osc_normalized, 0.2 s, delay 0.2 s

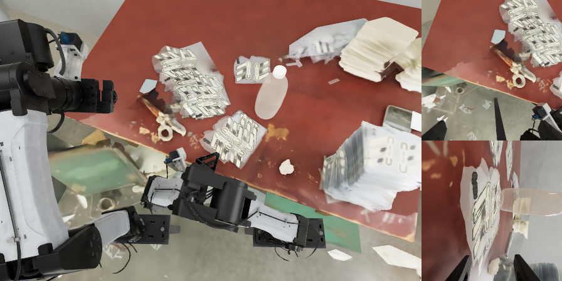R 209 -6 49, 76 -58 -30, 24 -18 95, 46. L 280 272 307, 46 -1 -89, -3 -100 0, 95. Camera 2 -6 807, 34 2 -94, 2 -100 -1

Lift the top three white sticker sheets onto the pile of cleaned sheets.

[0.085, -0.074, -0.010, -0.002, 0.003, -0.005, 0.05, 0.000, 0.000, 0.000, 0.000, 0.000, 0.000, -1.00]
